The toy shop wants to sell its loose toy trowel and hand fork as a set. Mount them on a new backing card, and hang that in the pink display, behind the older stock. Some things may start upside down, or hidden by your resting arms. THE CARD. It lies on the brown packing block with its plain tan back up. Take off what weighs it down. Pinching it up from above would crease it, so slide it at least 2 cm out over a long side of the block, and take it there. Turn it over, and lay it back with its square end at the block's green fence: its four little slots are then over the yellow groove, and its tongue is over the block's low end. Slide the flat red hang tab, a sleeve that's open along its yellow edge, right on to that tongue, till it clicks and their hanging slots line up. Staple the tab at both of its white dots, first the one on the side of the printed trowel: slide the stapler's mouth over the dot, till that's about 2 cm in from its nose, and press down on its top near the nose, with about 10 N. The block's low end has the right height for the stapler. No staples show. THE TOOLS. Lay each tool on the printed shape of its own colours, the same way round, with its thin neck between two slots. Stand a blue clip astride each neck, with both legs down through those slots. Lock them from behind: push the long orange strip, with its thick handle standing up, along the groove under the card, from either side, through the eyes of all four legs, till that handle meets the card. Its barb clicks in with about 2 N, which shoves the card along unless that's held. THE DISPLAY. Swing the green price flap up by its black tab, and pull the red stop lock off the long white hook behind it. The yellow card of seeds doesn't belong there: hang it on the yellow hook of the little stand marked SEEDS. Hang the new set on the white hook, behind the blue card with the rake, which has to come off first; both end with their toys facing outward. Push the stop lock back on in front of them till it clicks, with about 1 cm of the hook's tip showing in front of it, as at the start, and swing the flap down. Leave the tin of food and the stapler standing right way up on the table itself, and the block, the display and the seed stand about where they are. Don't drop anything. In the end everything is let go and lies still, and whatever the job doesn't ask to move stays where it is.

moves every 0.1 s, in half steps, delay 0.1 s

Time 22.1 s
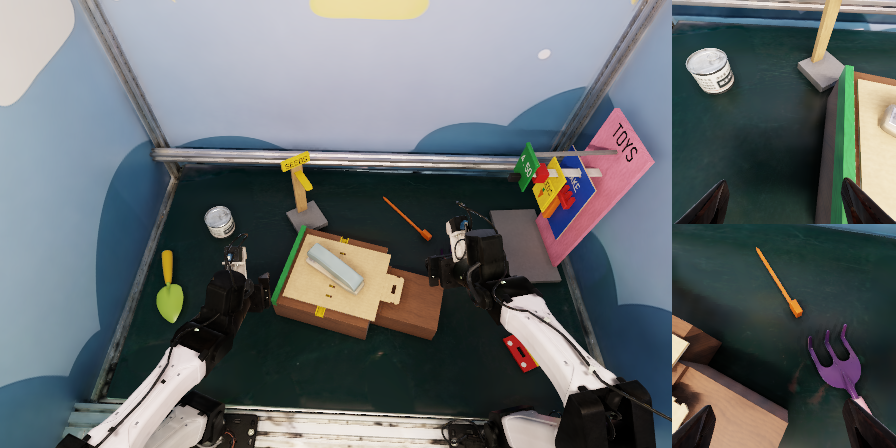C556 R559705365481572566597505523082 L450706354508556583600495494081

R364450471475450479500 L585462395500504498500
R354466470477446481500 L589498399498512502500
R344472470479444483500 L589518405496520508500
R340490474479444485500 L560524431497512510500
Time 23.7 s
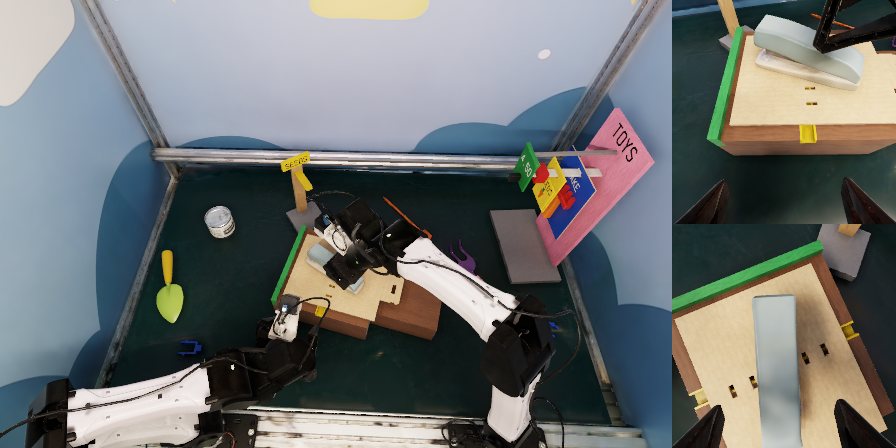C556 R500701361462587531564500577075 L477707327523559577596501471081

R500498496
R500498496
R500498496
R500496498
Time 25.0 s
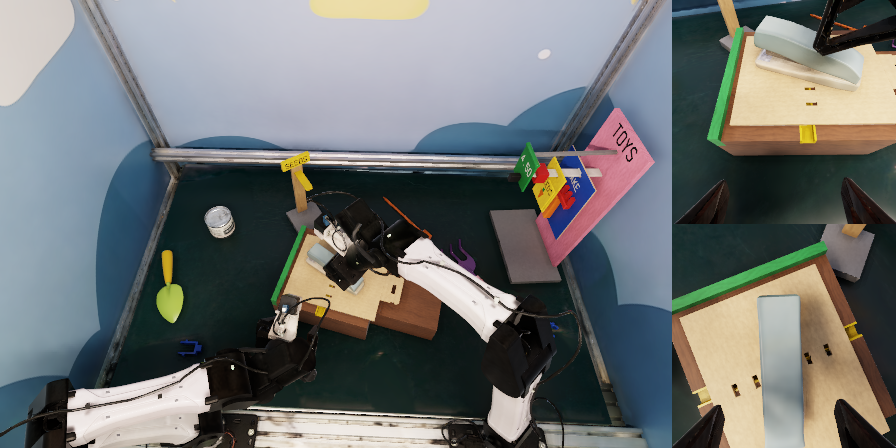C556 R500701360461587530563501578075 L477706327523559578596501471081

hold
R504520504502496500500
R506540508502492502500
R506552508502492502500
R503552510502494502500
R495548510
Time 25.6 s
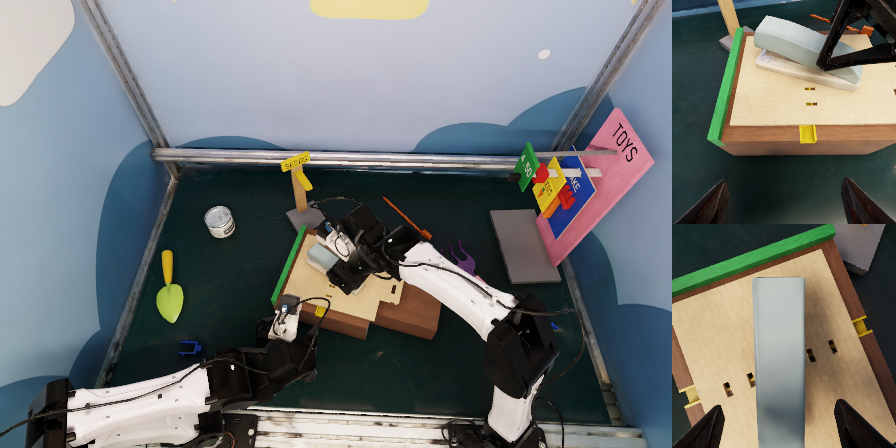C556 R502707360461587529561501579075 L477706327523559578596501471081

R490552509502496502500
R490548507
R490546507
R492538506
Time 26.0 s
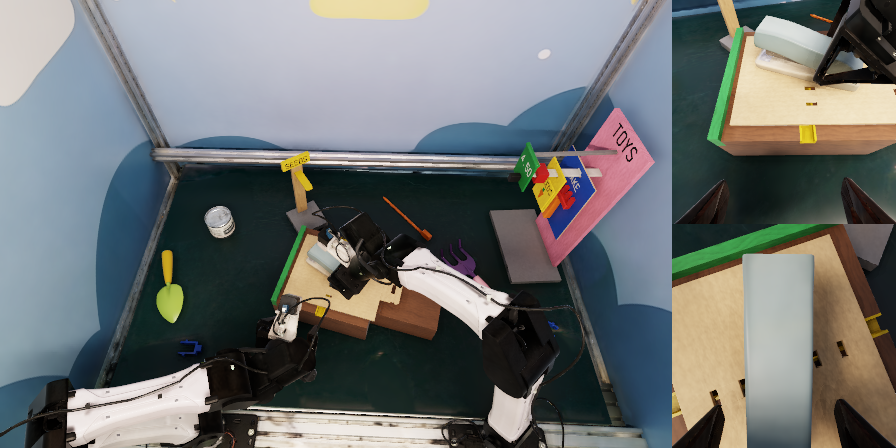C556 R501713360459586530560501580075 L477706327523559578596501471081

R494534504
R496528502
R496528500
R498530498
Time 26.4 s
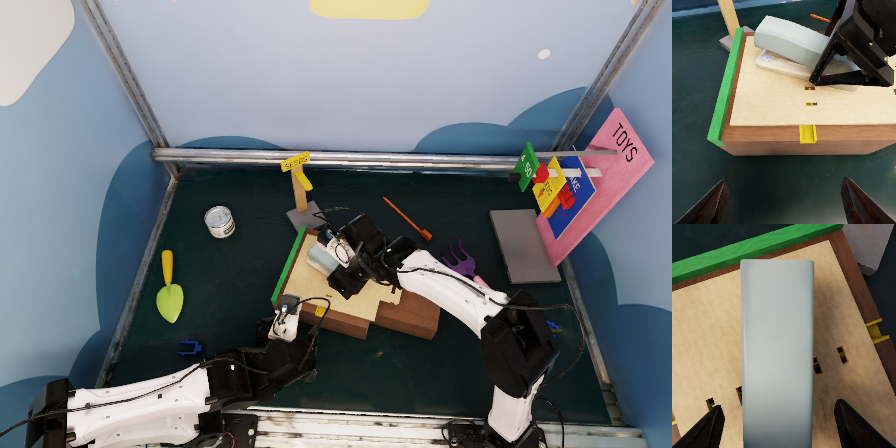C556 R501714361458585531560500580075 L477706327523559578596501471081

R500526498
R502516498
R502504498
hold
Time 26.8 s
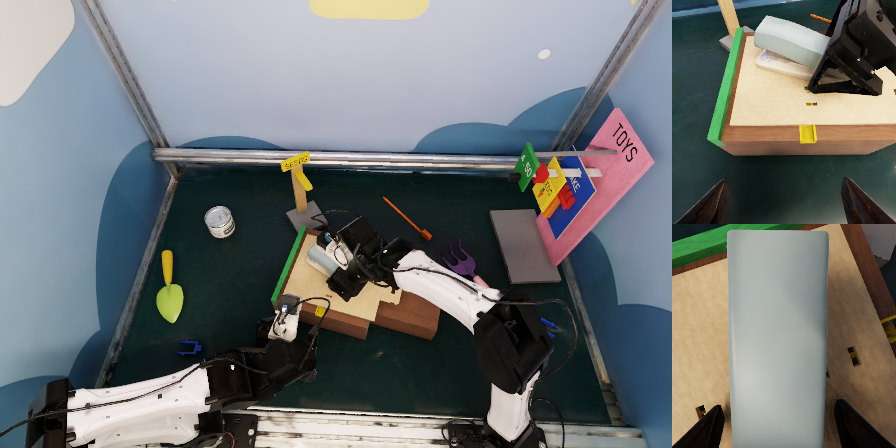C556 R500717361459587529559501580075 L477706327523559578596501471081

hold
R500498500502500500460 L500498500500502502500
R500498500502500500460
R504452500504500502475
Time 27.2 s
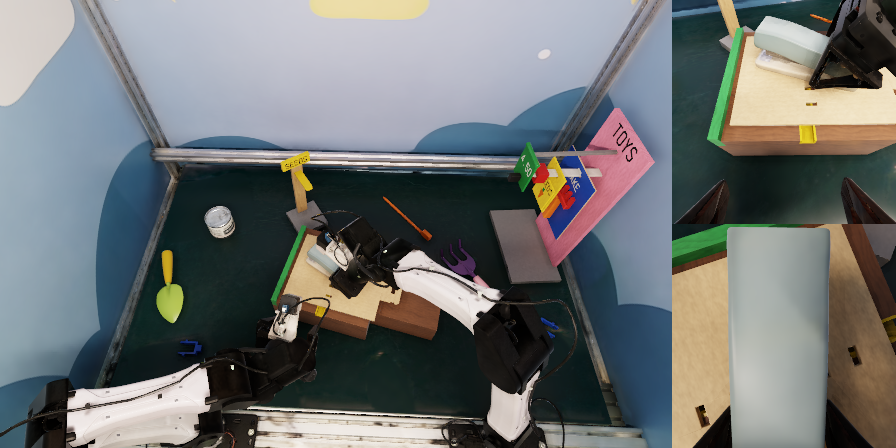C556 R501718361459587529559501580050 L477706327523559578596500471081

R508404500506500504488
R531392510496496498488 L521506513500504498500
R549384525492490494488 L543508526500506492500
R554362577502492504490 L556512533502504492500
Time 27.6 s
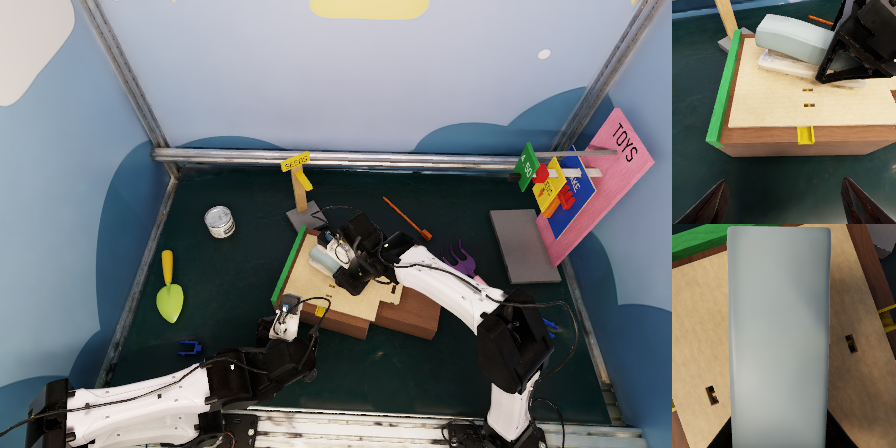C556 R503712360462589525558502581044 L479706328524559577595500470081

R558366613510496507490 L558512539502502492500
R565416627510496507490 L556510539502502492500
R571458624508494506490 L554508541503502490500
R568516613504492504490 L548514540504500492500
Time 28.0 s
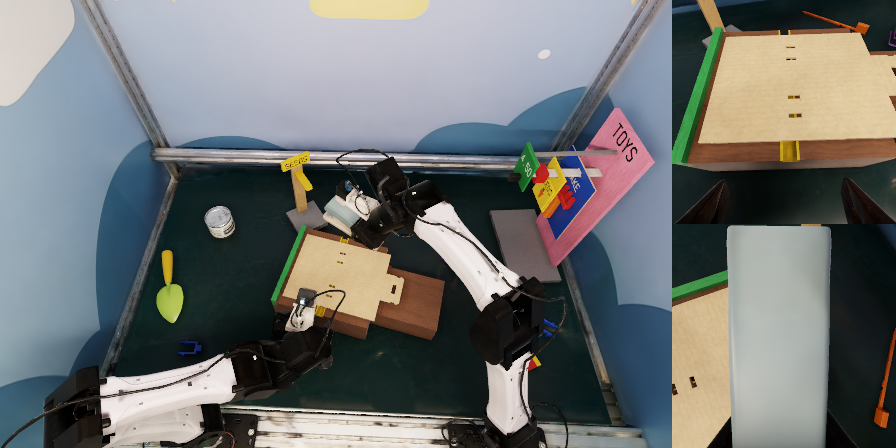C556 R514695381460587530560500580044 L485710333524560576595501469081

R560550609504492504490 L544522538502500494500
R545586590504490506490 L532528528502498496500
R532604578506488506490 L519530519502498498500
R520584579515488509490 L511526511
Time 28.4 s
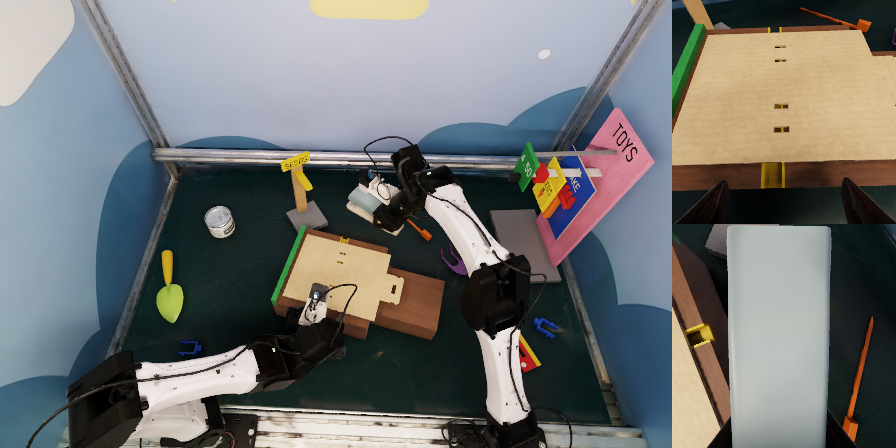C556 R527711397463589526561502579044 L491715337523560576595501470081

R513566589521490513490 L504526508
R506558576519492513490 L500524506
R503554558515494511490 L494524504
R492536538513494509490 L490524503
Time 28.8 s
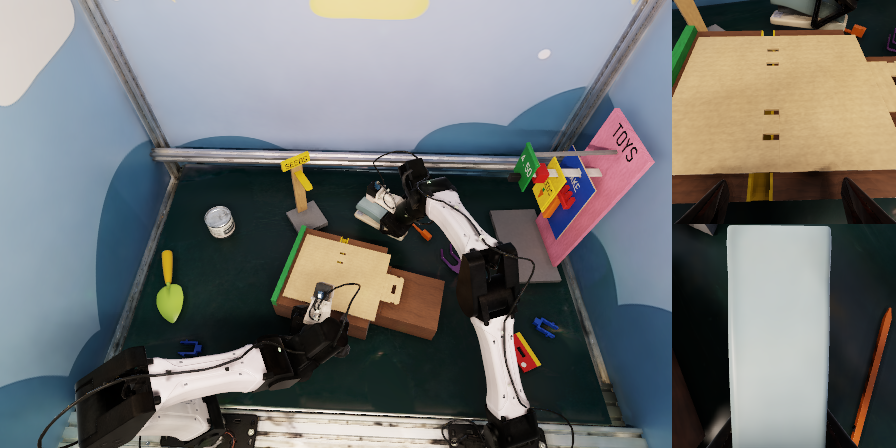C556 R533731405463590524559502581044 L493716338525559577595499470081

R481526525513494509490 L488524501
R479502521513494511490 L488524501
R481484521513496511490 L486524501
R485478517511496509490 L488520501
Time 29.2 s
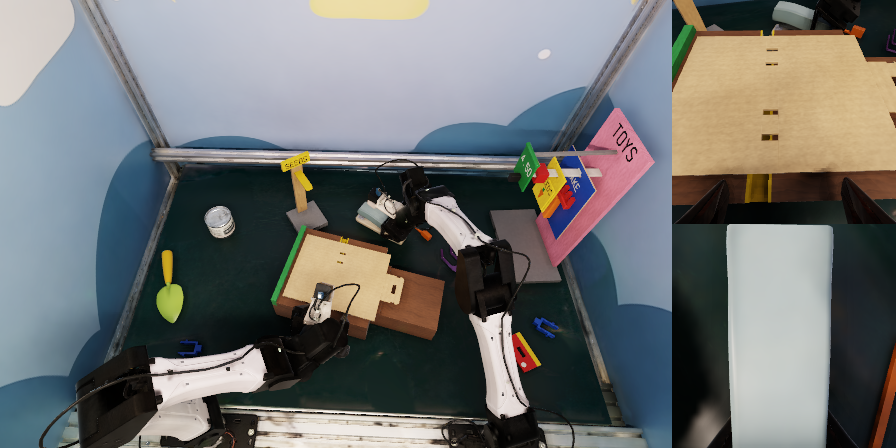C556 R534739407462589525558502581044 L493717338525559577595499470081

R485478515508496508490 L492512502
R485478513508496508490 L498504502
R485476513508498508490
R487478513506498508490
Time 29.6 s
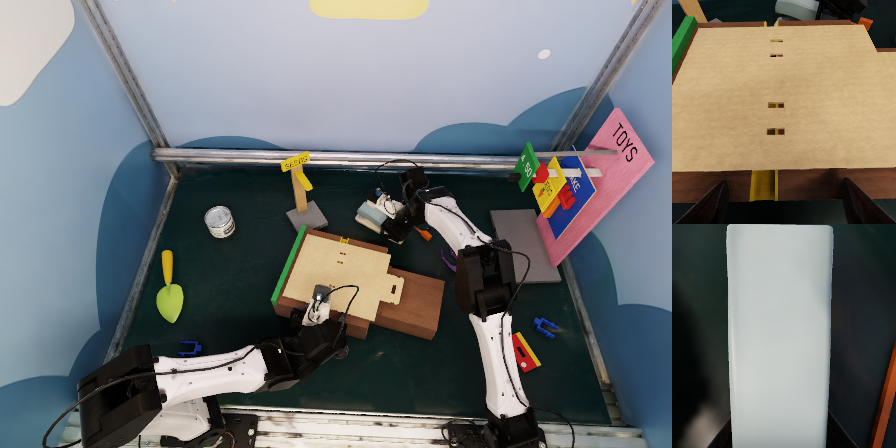C556 R533739408462589526558501582044 L492719338524559577595500470081

R491480511506498506490
R492482508504500504490
R494484508
R496484508
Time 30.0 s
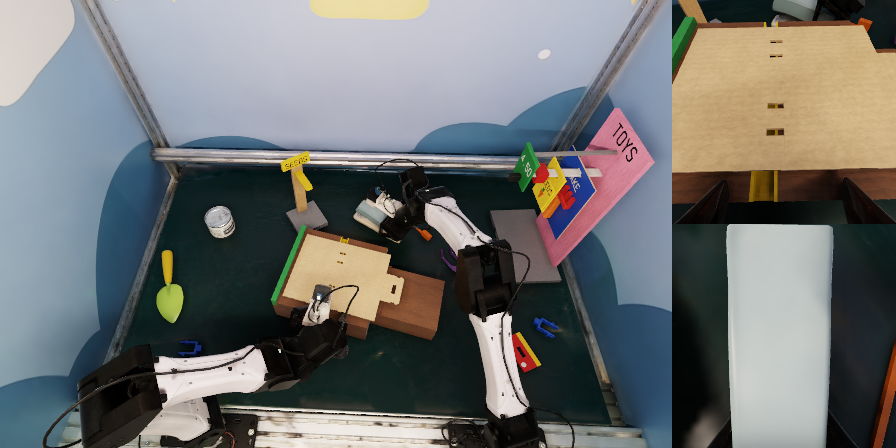C556 R532738409460588527557502582044 L492719338524559577595500470081

R496486506
R498488504
R498494502
R500494500
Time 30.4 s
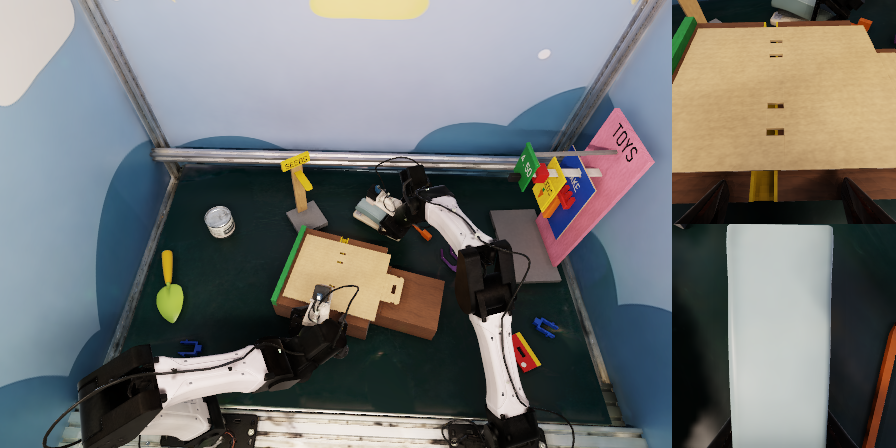C556 R532737409459587528557501582044 L492719338524559577595500470081

R500494500
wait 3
R500504498
R500510498
R500516498
R500522498
R500522498
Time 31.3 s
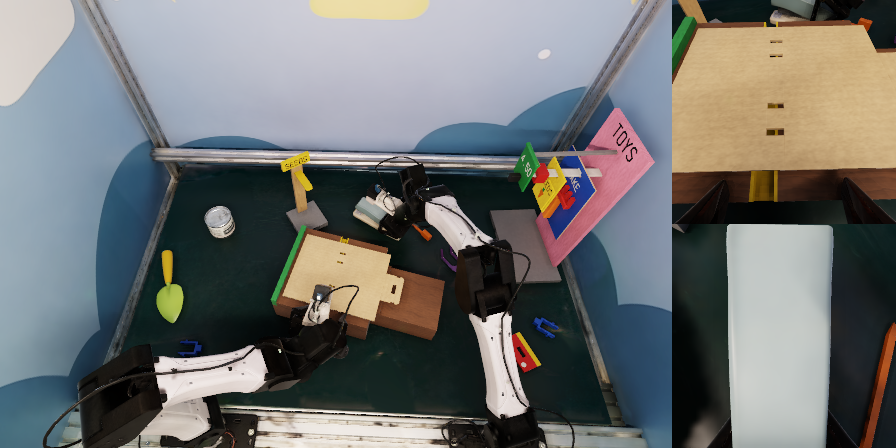C556 R532736410459587529557500582044 L492719338524559577595500470081

R500524494
R502524492
R502524492
R502522492
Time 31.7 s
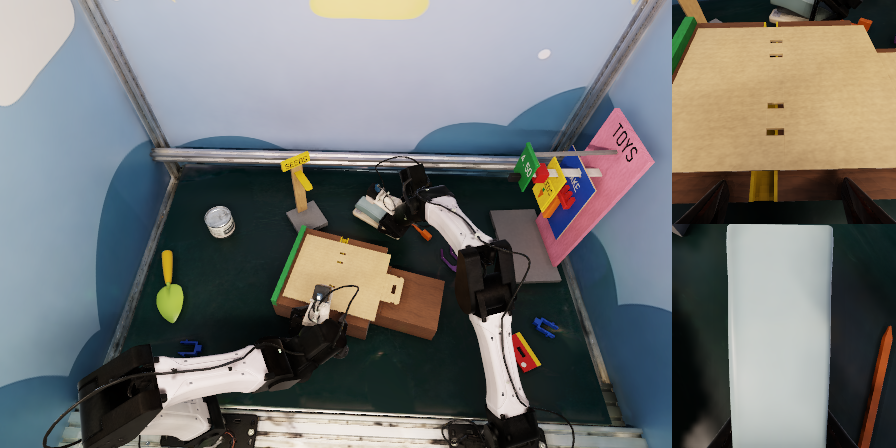C556 R532737411459586530557499582044 L492719338524559577595500470081

R502522492
R502520492
R500516494
R500508498
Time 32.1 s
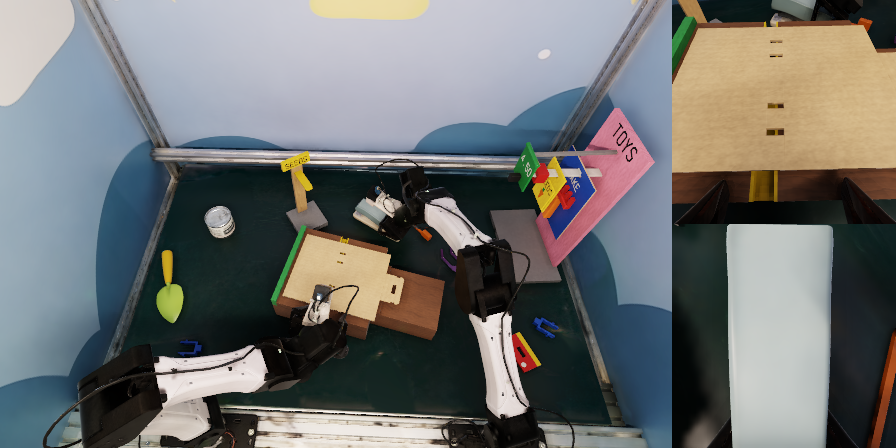C556 R532738410459587528557500582044 L492719338524559577595500470081

R500504500
R500504500
R500504500
R502506498
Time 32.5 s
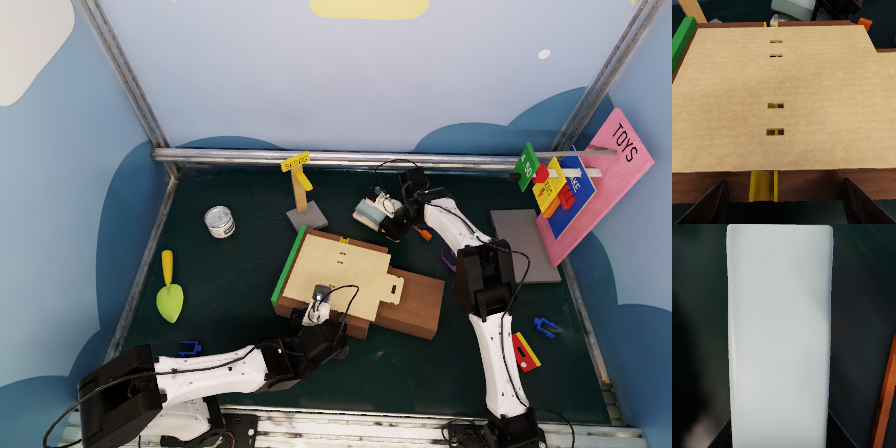C556 R532739410459587528557500582044 L492719338524559577595500470080

R502506498
R500504498
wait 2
R500502500500500500527
R502502500500500500527
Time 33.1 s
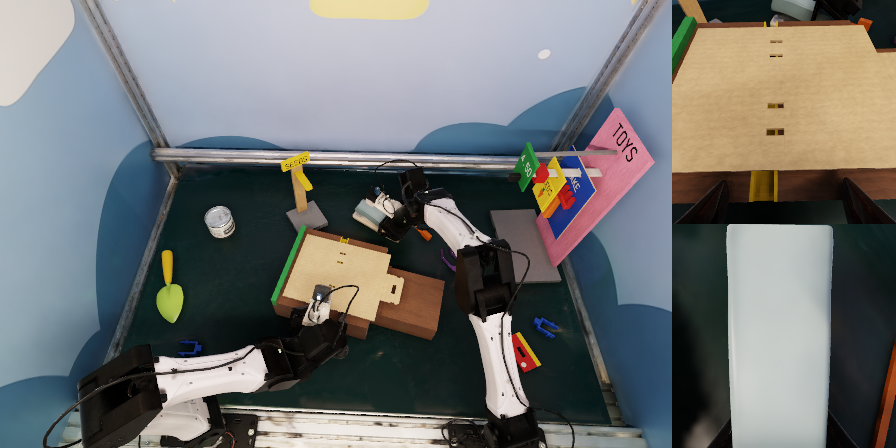C556 R531739410459587529557500582048 L492719338524559577595500470080

R502504498498500500518
R504508492
R505508490494500498500
R506508492
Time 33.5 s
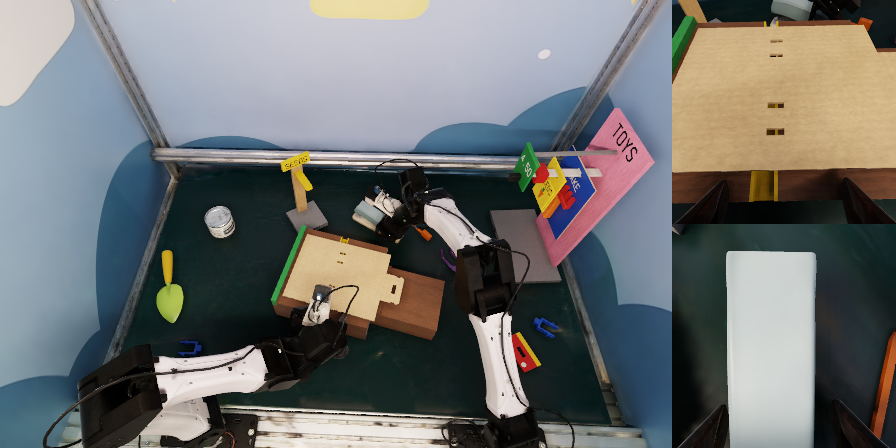C556 R531738411458586530557499582069 L492719338524559577595500470080

R506450492498500498500
R506392494502500500500
R507346484500504508500
R509320472497506514500
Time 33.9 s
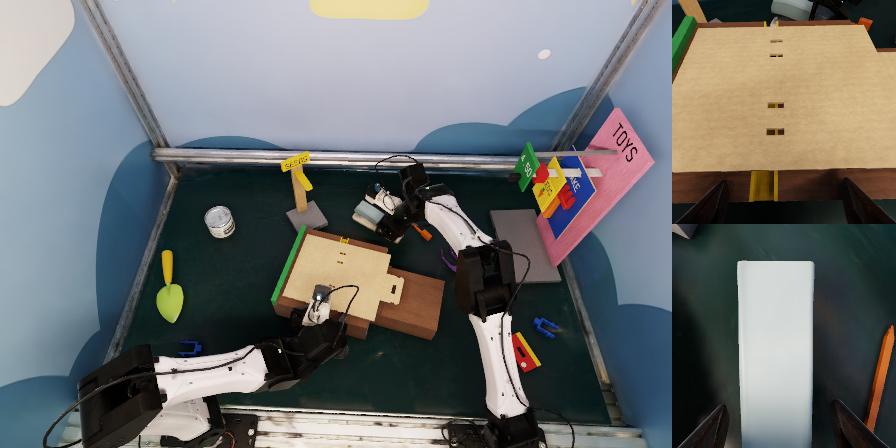C556 R531733410458586529557500582069 L492719338524559577595500470080

R511328411470514536500 L496506502
R509342361445520555500 L494514506500498498500
R520354343435522567500 L507502524502498496500
R524356353438524571500 L518490539504498494500
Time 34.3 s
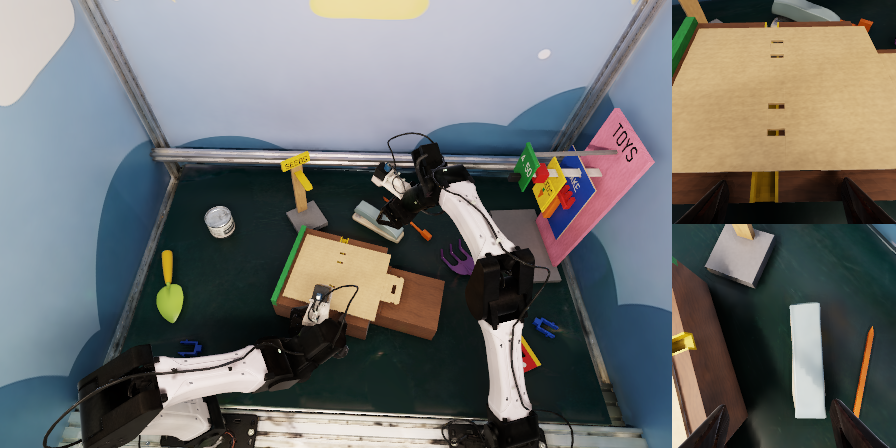C556 R531709399445581521560520578069 L492719339524558578596500471080

R524370377436526577491 L522490545
R518382389432526584491 L528490545500504496500
R520420423435526588494 L530490542500508496500
R522450453438524587500 L532490542500510496500
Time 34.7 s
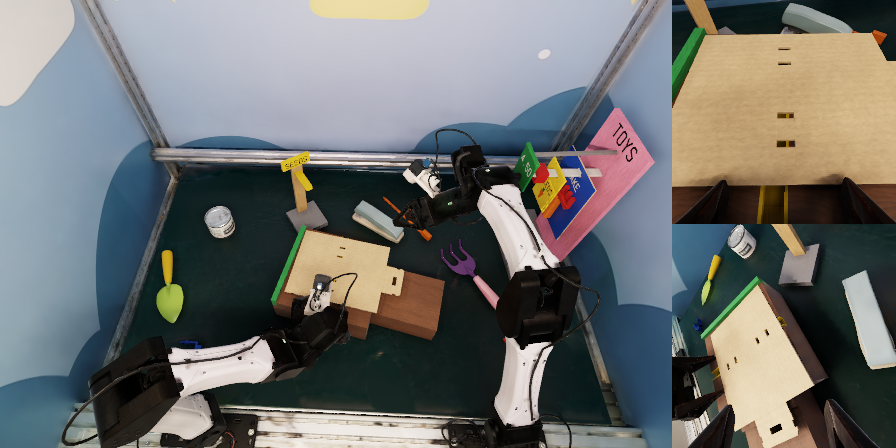C556 R536692382421561510555562556061 L492719346520557579597500475080

R528514503442526583500 L532490542500510496500
R532562540446528577500 L534490542500510496500
R531576554455522566500 L534490542500510496500
R527582559463518556500 L534490542500510496500
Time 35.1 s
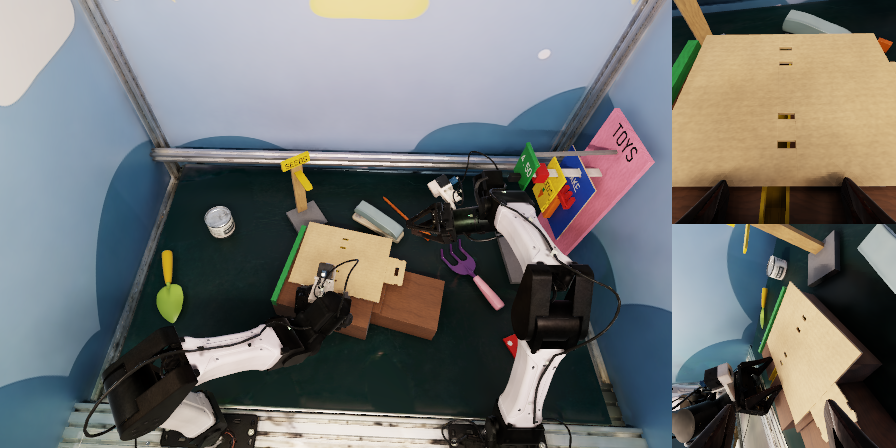C556 R541697380405531510532592522060 L494719352520557579597500475080

R521560549476514543500 L530490528500510496500
R516536539486510535500 L525492515500510496500
R499526522491506524500 L501488476498508498500
R484532505491502517500 L481484447496506502500
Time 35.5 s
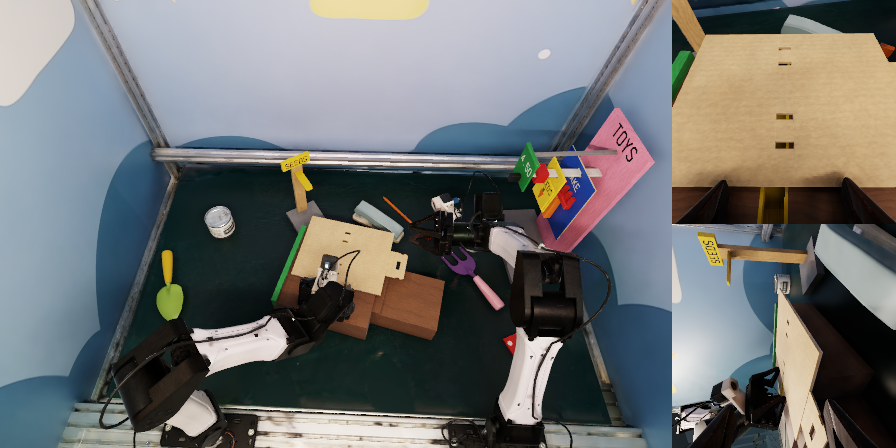C556 R543710386402514515514599501060 L495719356520558579597501475080

R478528497493500510500 L448468421489510511500
R476518499498498506500 L421454406483512517500
R480506501504496504500 L411442413479540515500
R490504501504498504500 L411450415471570516500
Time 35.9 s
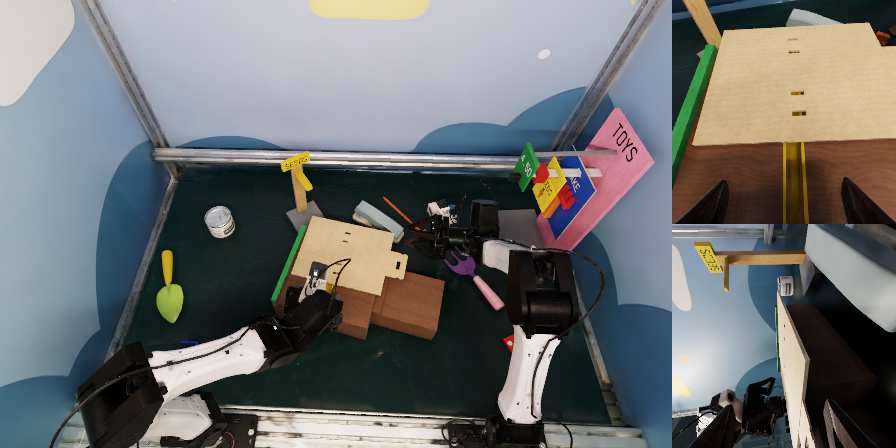C556 R541713386402509516509600496060 L488712347522561576595503470080

R498508498 L408442435479580511500
R500512498 L417424448486580505500
R502514496 L432422468494562500500
R502516496 L441416487502546496500
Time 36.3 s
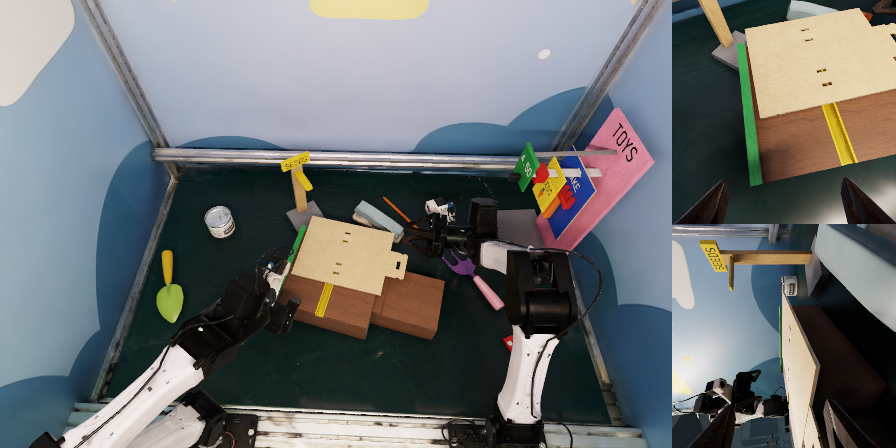C556 R540712387401508515507600498060 L466700343534568566588503452080

R502514496 L463446490502536496500
R502510498 L476470491500530496500
L503480488502528494500
L520476491504524494500
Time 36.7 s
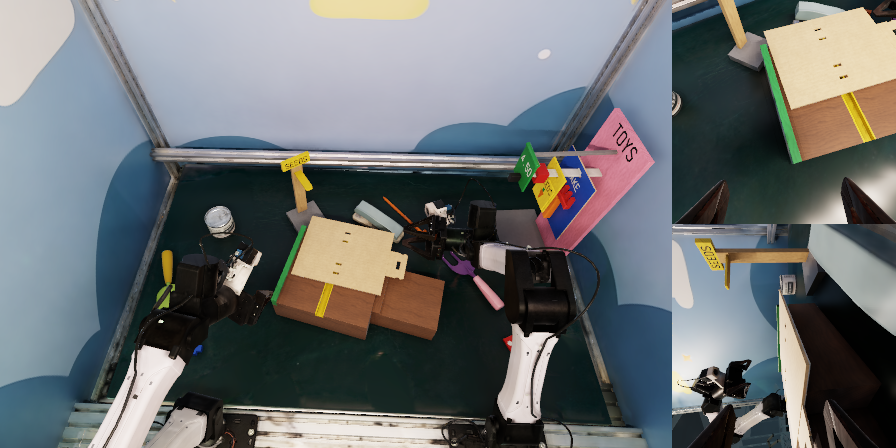C556 R540714386401507515507600497060 L454695344538570561584501446080

L526468495508520492500
L524466499510516491500
L520464501510514491500
L518464501510512491500
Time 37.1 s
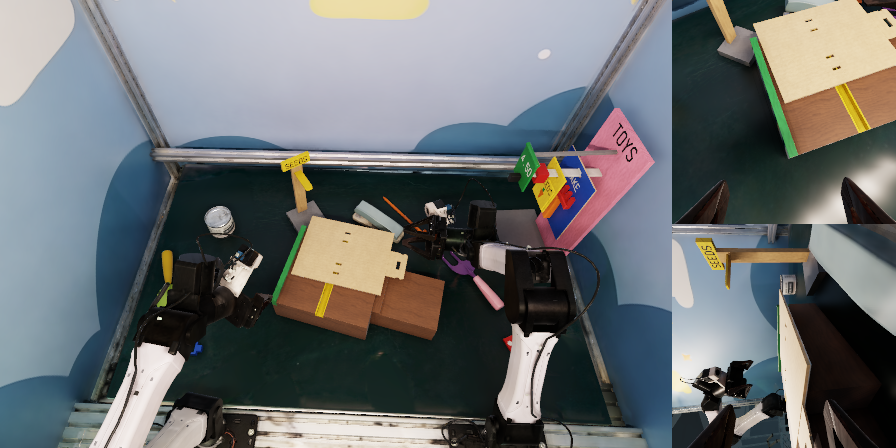C556 R540714386401507515507600497060 L455696343541571557581500442080

L514470501510508493500
L510482501506506496500
L506492500
L502492502
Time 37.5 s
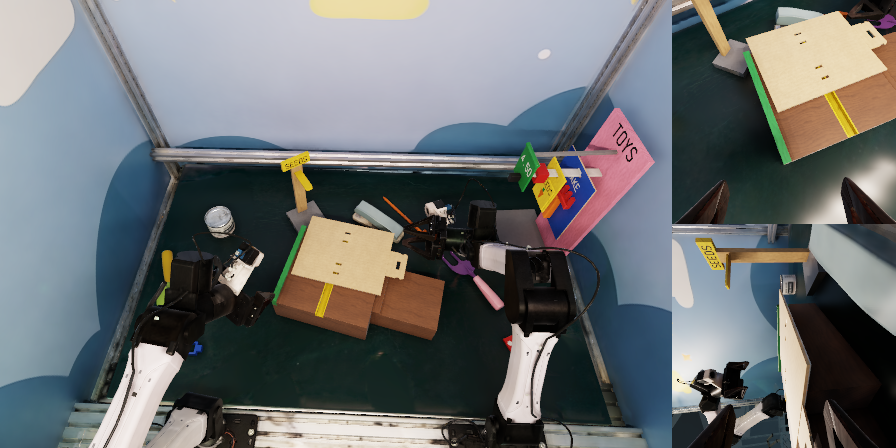C556 R540714386401507515507600497060 L457692343545568557579499438080

L500494502
L500494504
L498494504
L498496504
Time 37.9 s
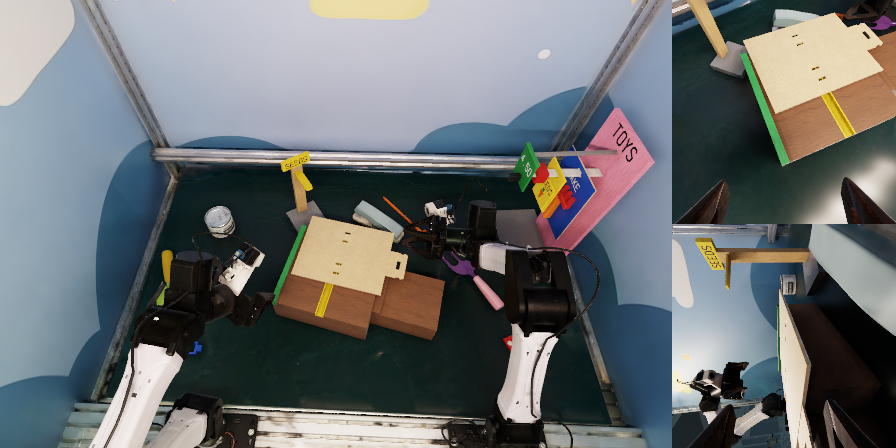C556 R540714386401507515507600497060 L457692342546568557578499438080

L498496504
L498498504
hold
hold
hold
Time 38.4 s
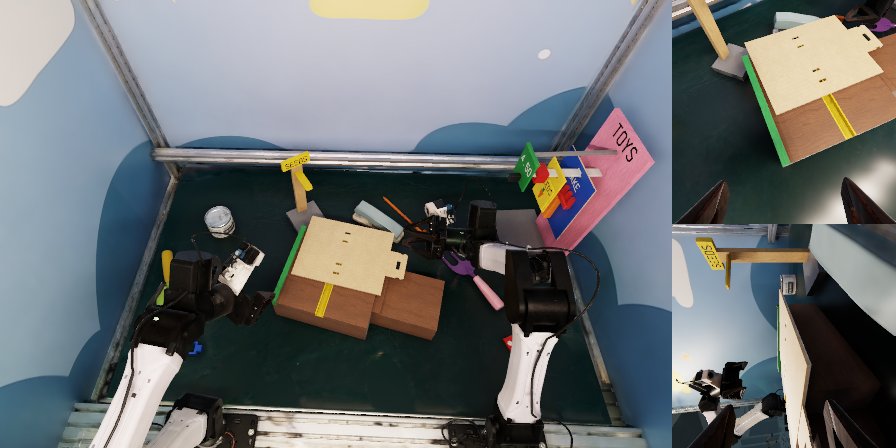C556 R540714386401507515507600498060 L457692343546567558578500438080

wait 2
R487494513504498500500
R471488524506498500500
R461492528
R449496529504498500500
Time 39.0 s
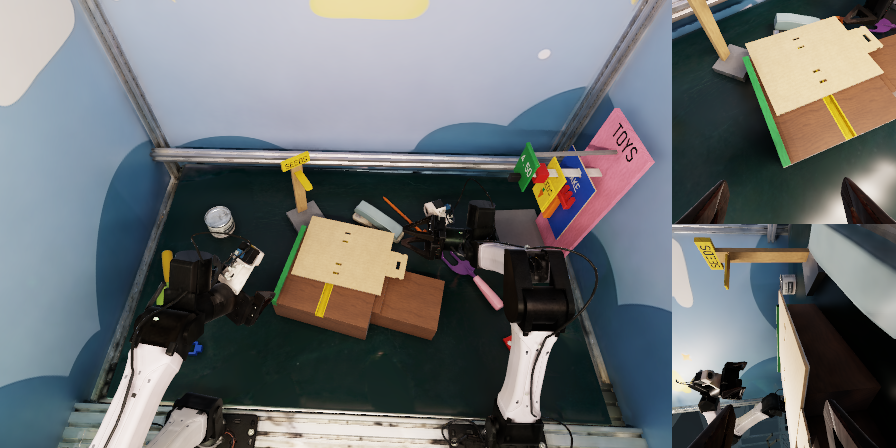C556 R539715387401507514507600498060 L457691343546567558578500438080

R451500527502500498500
R458504530500502498500
R473498527
R485494527504506498500
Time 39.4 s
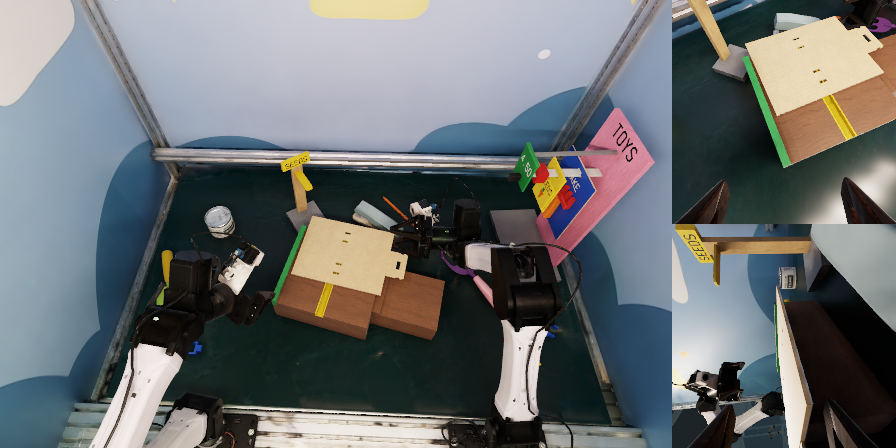C556 R531717387401507510506600496060 L457691343546567558578500438080

R495490524504506498500
R497488522506506498500
R497488522506506498500
R497492520504506498500
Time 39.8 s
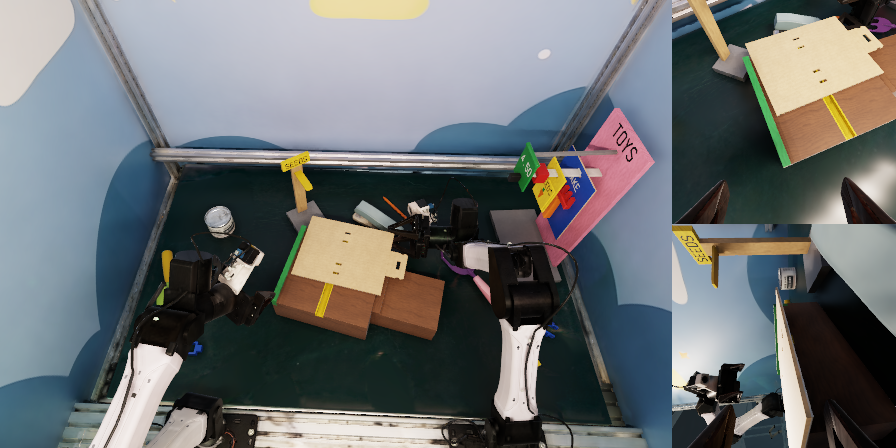C556 R531717388401507510507600496060 L457691343546567558578500438080

R497492518504506498500
R497496512
R496498504
hold
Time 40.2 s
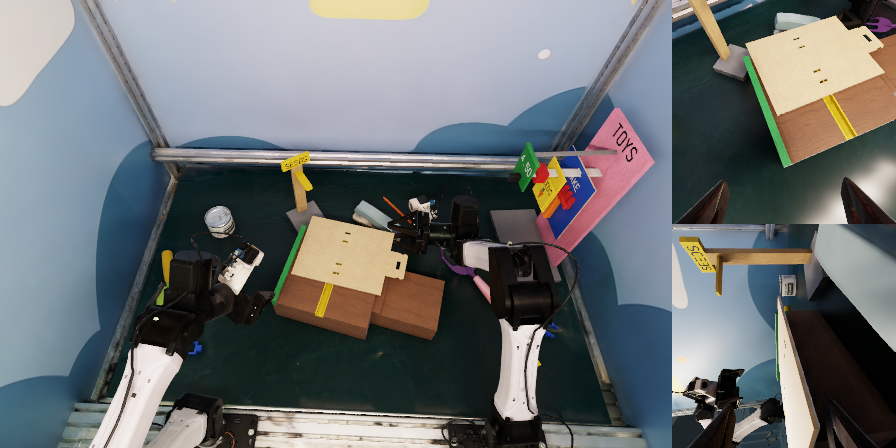C556 R530716390401508513507600497060 L457691343546567558578500438080

hold
hold
hold
hold
R500500500500498500460
